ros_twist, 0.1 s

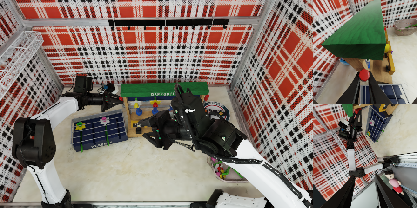R 178 -30 383, 33 81 -49, -52 -27 -81, 44. L 453 110 205, 29 -86 -42, -95 -23 -21, 19. Camera -130 -72 877, 64 1 -77, 0 -100 -1

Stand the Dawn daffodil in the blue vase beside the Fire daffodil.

right_twist: {linear: {x: 0.000, y: 0.000, z: 0.000}, angular: {x: 0.00, y: 0.00, z: 0.00}}
right_gripper: {position: 0.044}
left_twist: {linear: {x: 0.014, y: 0.006, z: 0.008}, angular: {x: -0.01, y: 0.01, z: 0.03}}
left_gripper: {position: 0.034}
